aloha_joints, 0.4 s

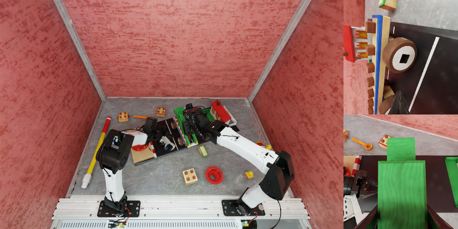R joints 42 92 80 -34 16 15, 360 -42 211, 68 23 -70, 34 -94 2, 56. L joints -20 112 57 9 41 112, 382 41 50, 26 -80 -54, -36 43 -83, 0. Camera -119 58 886, 63 -1 -78, -1 -100 1
[-0.353, 1.949, 1.002, 0.158, 0.717, 1.953, 0.00, 0.732, 1.605, 1.392, -0.600, 0.276, 0.264, 0.60]

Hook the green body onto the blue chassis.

[-0.353, 1.941, 0.999, 0.161, 0.717, 1.946, 0.00, 0.734, 1.601, 1.336, -0.484, 0.300, 0.269, 0.16]
